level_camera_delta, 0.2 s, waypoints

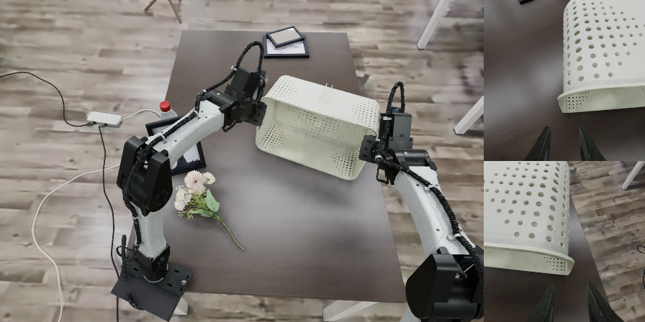R 365 706 506, 21 71 67, 96 -1 -30, 30. L 34 703 647, 34 72 61, 88 -1 -47, 29. Camera 929, -1 84 55, 100 1 0

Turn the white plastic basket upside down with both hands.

R500498494496496503501 L498503499496505502501
